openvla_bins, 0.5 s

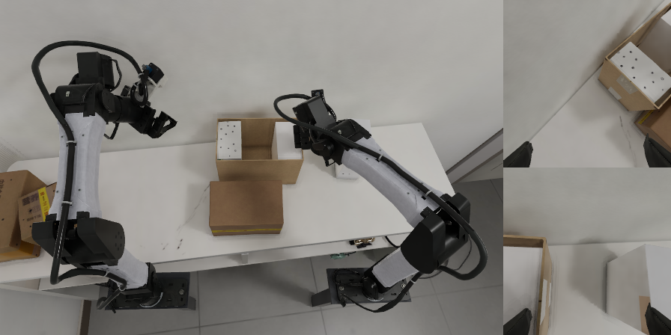R 190 -102 842, 18 -26 95, 97 -9 -21, 90. L -235 -137 758, 42 -9 90, 77 57 -30, 91. Camera 920, 2 -46 -89

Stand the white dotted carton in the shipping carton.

169 132 139 129 122 138 255 128 128 128 128 128 128 255
